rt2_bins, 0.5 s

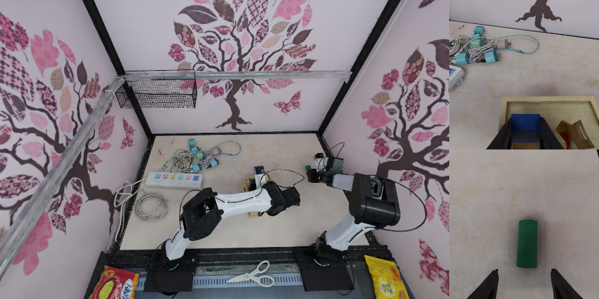R 389 -397 49, 66 -2 -75, -1 -100 2, 56. L 270 -49 178, 85 20 -48, 23 -97 -1, 28. Camera -139 85 884, 65 -1 -76, -2 -100 -1

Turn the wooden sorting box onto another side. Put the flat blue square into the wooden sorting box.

0 127 128 128 128 128 128 101 128 128 128 128 128 128 255
